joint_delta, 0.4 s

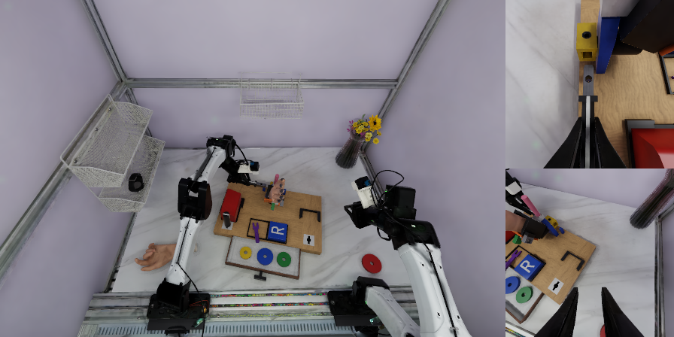R joints -8 48 51 -50 -19 -19, 253 -283 219, 68 22 -70, 31 -95 0, 30. L joints -15 150 144 -82 38 88, 464 72 78, -13 -61 -78, -97 23 -1, 16. Camera -119 71 883, 63 -2 -77, -2 -100 1

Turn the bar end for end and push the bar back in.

R500500500500500500501 L488483480522497473484
